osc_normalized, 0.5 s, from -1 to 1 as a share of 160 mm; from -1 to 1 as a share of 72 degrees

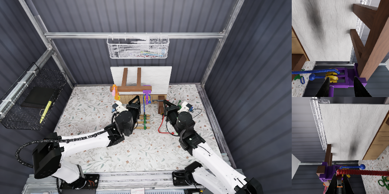R 317 -169 303, 95 32 -4, -4 -1 -100, 8. L 334 -20 307, 97 -26 0, 0 0 100, 35. Camera -131 -53 891, 64 -2 -77, -2 -100 0

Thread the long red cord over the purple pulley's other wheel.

[0.110, -0.002, -0.018, 0.000, 0.004, -0.001, 1.00, 0.000, 0.000, 0.000, 0.000, 0.000, 0.000, 0.21]
